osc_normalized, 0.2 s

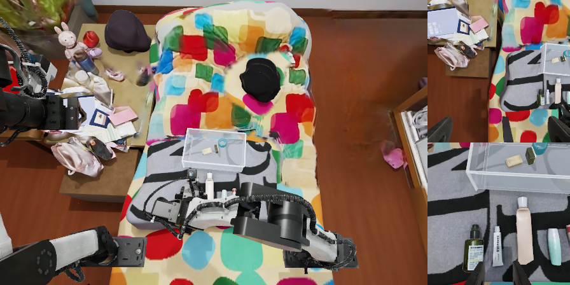R 186 73 139, 61 -1 -79, -2 -100 -1, 28. L 273 357 493, 48 0 -88, 1 -100 1, 94. Camera -32 7 964, 45 0 -89, 0 -100 1

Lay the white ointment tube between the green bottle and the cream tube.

done
